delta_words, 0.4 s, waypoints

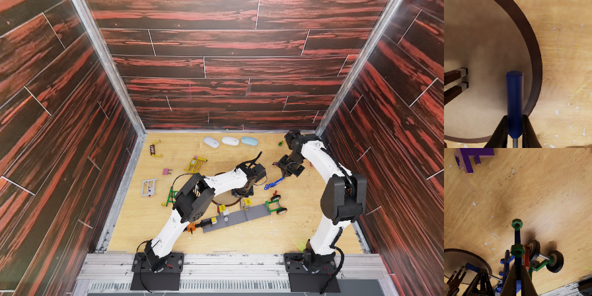R 299 774 453, -8 100 -1, 71 5 -70, 7. L 92 882 408, -4 98 17, 100 3 2, 13. Camera 911, 0 78 62, 100 0 0

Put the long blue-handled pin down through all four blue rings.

R right 0 tipaway 0 close 7 L left 20 up 140 near 3 tipnear 1 cw 7 tipright 1 close 13
